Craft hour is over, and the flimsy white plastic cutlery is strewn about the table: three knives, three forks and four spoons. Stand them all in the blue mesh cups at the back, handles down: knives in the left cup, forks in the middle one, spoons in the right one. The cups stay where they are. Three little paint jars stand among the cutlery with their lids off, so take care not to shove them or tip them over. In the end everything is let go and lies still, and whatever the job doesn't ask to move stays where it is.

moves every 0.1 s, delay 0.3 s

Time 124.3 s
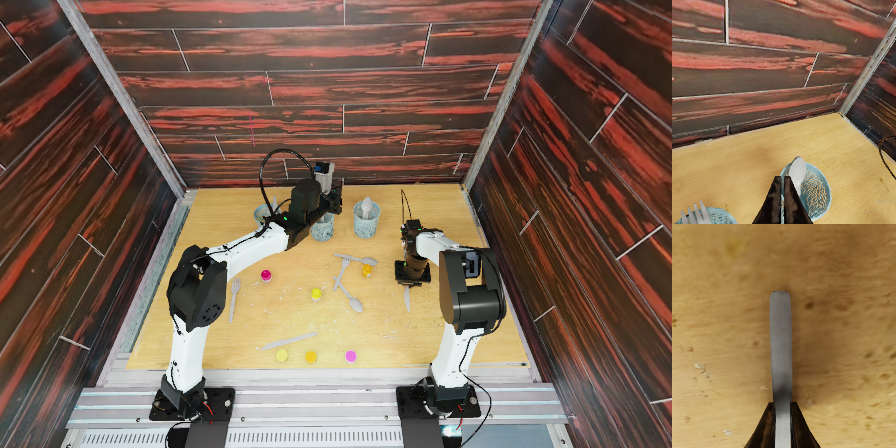C552 R550723360503600499600497491011 L502662417548517586587477456002

R500486501500523500500 L499502499
R499484502501523500500 L500502499
R499484503501524500500 L499502499
R499483503501524500500 L499502499
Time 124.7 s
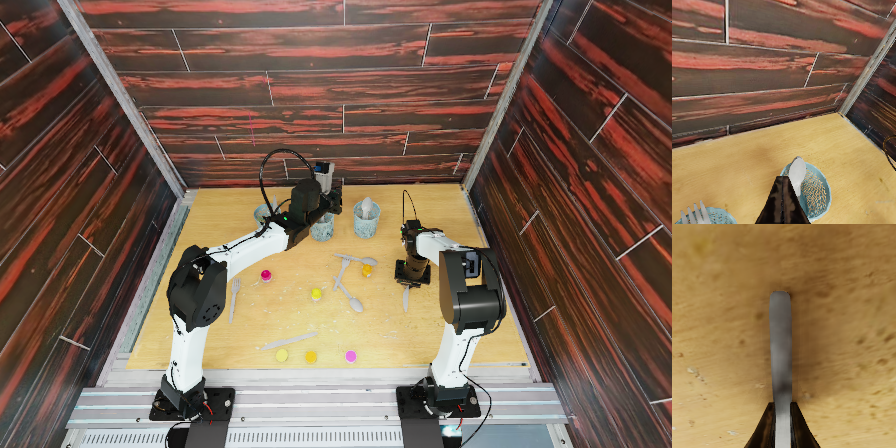C552 R550723360503600496597496477011 L502662417548517586587477457000

R499481504502524500500 L499502499
R499481504502524500500 L500502499
R500481503502524500500
R500480504503524500500
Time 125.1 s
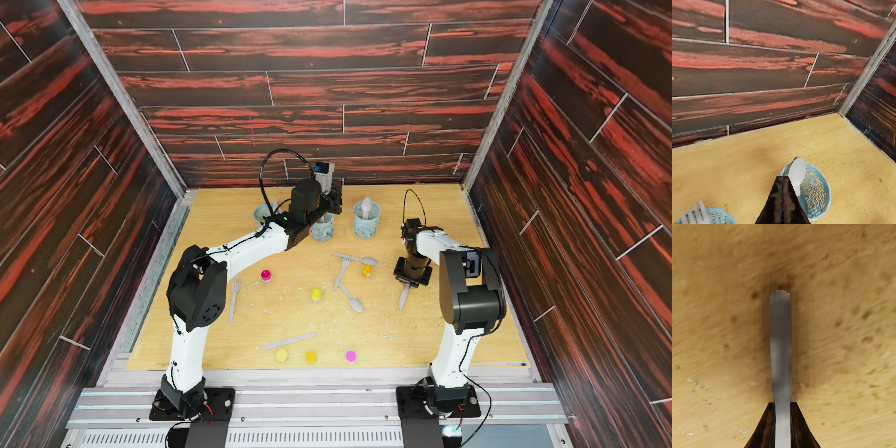C552 R550722360503600495590495457011 L502662417548517586587477457000

R499479504503524500500
R499480504503524500500
R499479505503524500500
R499481505504524500500
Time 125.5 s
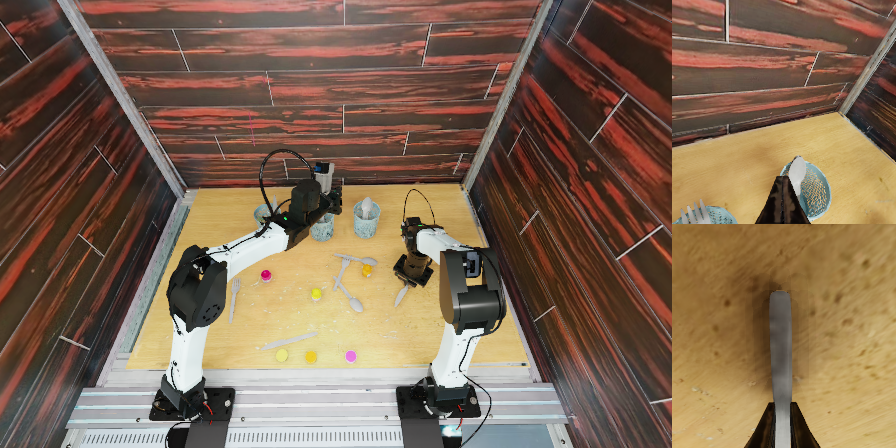C552 R550721360502600493579494439011 L501662417548518586587477457000

R499482505504523500500
R499489504504517501500
R499494504504511501500
R499494504503507501500
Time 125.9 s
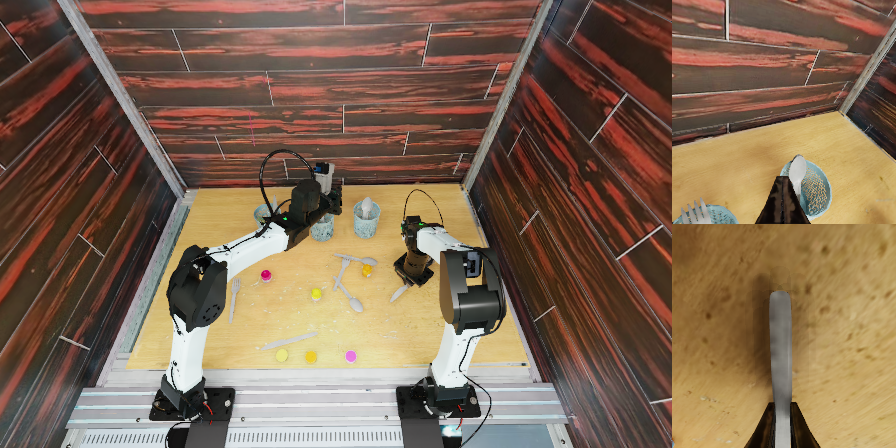C552 R550720360502600493565493424011 L501662417548518586587477457000

R499497502503504501500
R499499502502503501500
R498500501
R498501501
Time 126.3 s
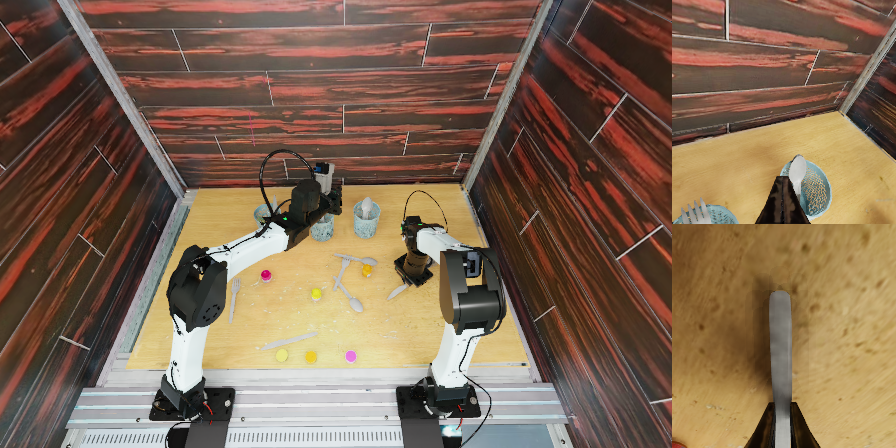C552 R550720361501600494557494418011 L501662417548518586587477457000

R498504500
R499504499
R499503500
R499502500
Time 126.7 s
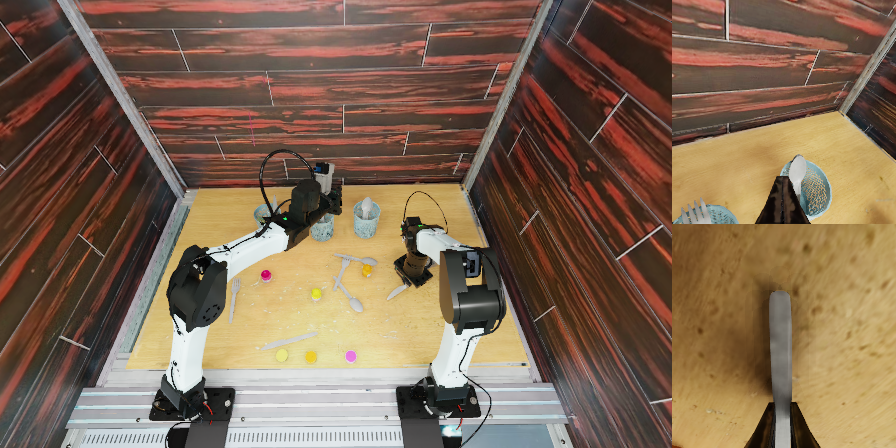C552 R550721361501600495557495418011 L501662417548518586587477457000

R498500501501502501518
R498500500501502501518
R498500501502502501512
R498500502
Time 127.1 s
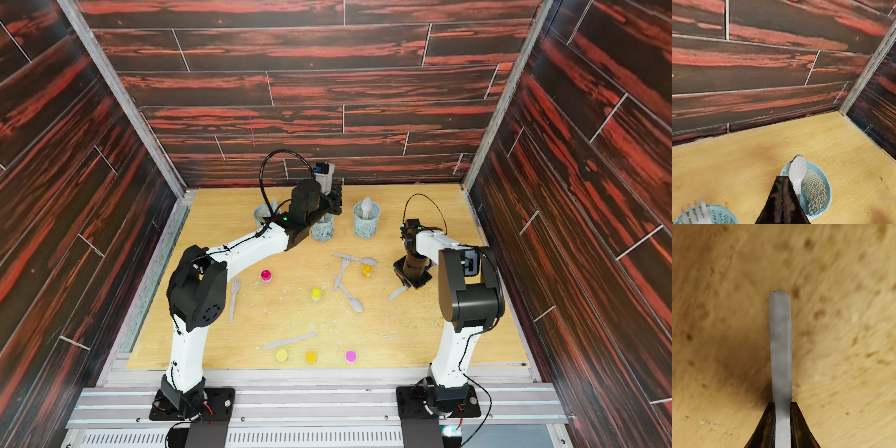C552 R550723361502600494556494418013 L501662417548518586587477457000

R498500502
R497500503
R497500502
R497500503
R498500503
R498500503
R497500503
R497500502
R497500502
R498500503
R498500502 L490505495496499502526
R498500502 L481511489492498503526
R497500502 L470517483488497505521
R497500503 L464520482486496505507
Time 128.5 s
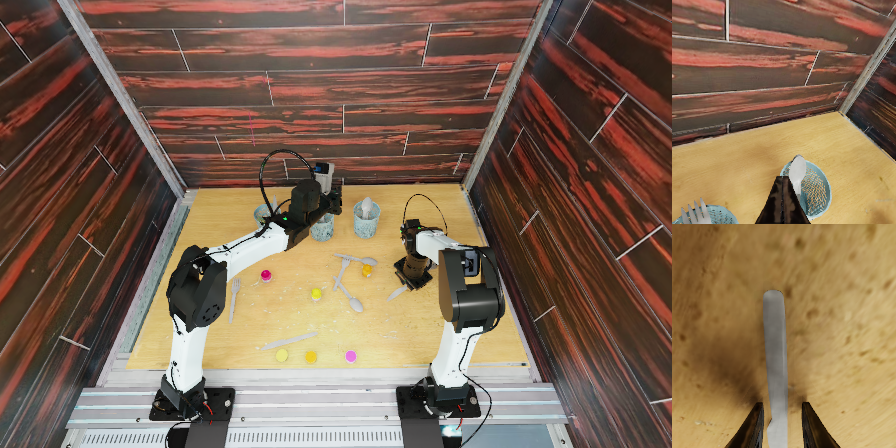C552 R550723360502600493556493417028 L501662416548518586587477457005

R497500503 L462523483485496506500
R497500503 L459527484484495506507
R497500502 L460531483483495506507
R498500503 L462533481482496506500
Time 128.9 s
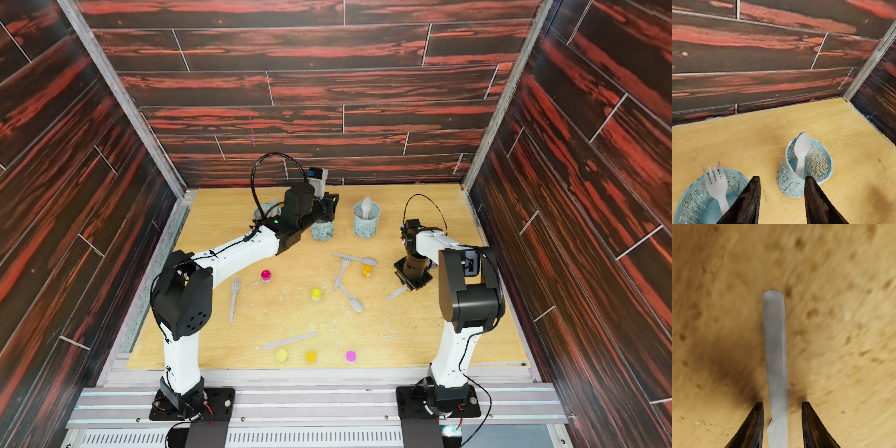C552 R550723360502600493556493417028 L494665410545529585589476461031

R496494503 L462532480482496506507
R495487503 L461532479482496506506
R494482504 L461531479482496506500
R488474506502503502500 L461532478481496507500
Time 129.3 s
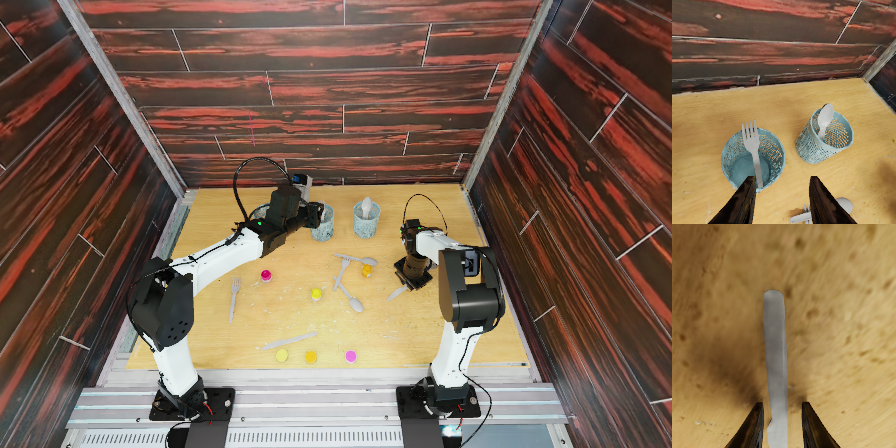C552 R550723360502600493556493417028 L482671404539543582592476468039

R483467509502504503500 L462532477481496507500
R480464509502505504500 L462533476481496507500
R477465507500507504500 L461534475481496506500
R474466505499509505500 L460533475481496506500
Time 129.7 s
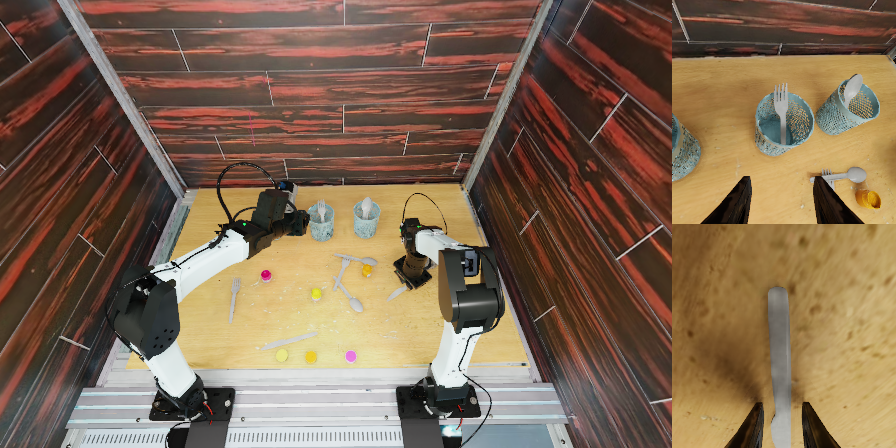C552 R549721362502600494555494417028 L470677398533557576594478476044

R472467505498510505500 L461532475481496506500
R470473505497512506500 L461531474481496506500
R469479505495514507500 L461531473480497507500
R469483505495515507500 L462531473481497507500
